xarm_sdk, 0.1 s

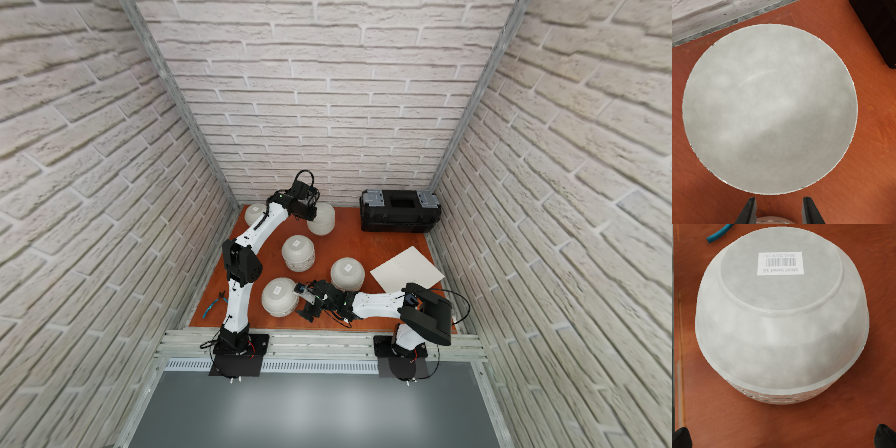R 144 78 87, 23 78 -58, 96 -28 0, 93. L 505 62 202, 50 -31 -81, -43 -90 8, 24. Camera -112 -50 877, 64 0 -77, 1 -100 1
right.set_servo_cartesian([144.4, 77.7, 87.2, -180.0, -54.2, 73.4])
right.set_gripper_position(850)
left.set_servo_cartesian([505.4, 61.9, 201.7, 174.5, -35.6, -22.2])
left.set_gripper_position(215)

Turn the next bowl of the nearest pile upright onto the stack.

left.set_servo_cartesian([470.1, 139.8, 181.5, 169.6, -25.8, -17.6])
left.set_gripper_position(217)
